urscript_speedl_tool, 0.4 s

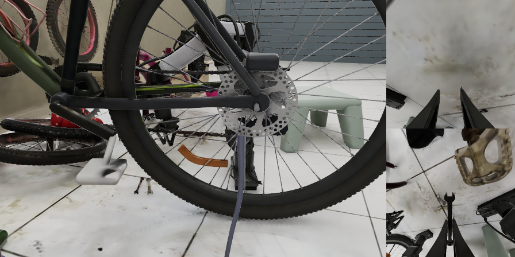R 4 251 1429, -17 98 -7, 65 17 74, 7. L -94 403 1060, 9 100 0, -66 6 75, 34. Camera 470, 0 32 95, 100 0 0

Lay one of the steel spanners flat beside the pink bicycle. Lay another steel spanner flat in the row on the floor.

speedl(in_tool([-0.077, -0.105, 0.074, -0.32, -0.13, -0.31]), a=5) # right
rq_move(255) # right
speedl(in_tool([0.050, -0.032, -0.013, -0.01, 0.02, -0.22]), a=5) # left
rq_move(161) # left
